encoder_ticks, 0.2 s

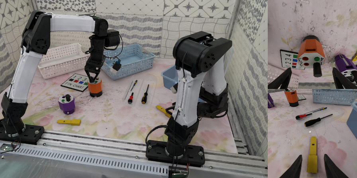R joints -42 88 24 -39 -62 -104, 204 -291 49, 51 71 -47, 81 -59 -1, 47. L joints -40 123 110 -85 -9 46, 310 79 113, -3 19 -98, -100 -6 2, 85. Camera -486 -237 638, 80 13 -59, 16 -99 0
1568,3049,2326,1606,1347,862,47,1592,3448,3299,1085,1951,2572,85

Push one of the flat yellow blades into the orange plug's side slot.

1550,3070,2281,1703,1347,890,48,1594,3449,3271,1117,1948,2562,86
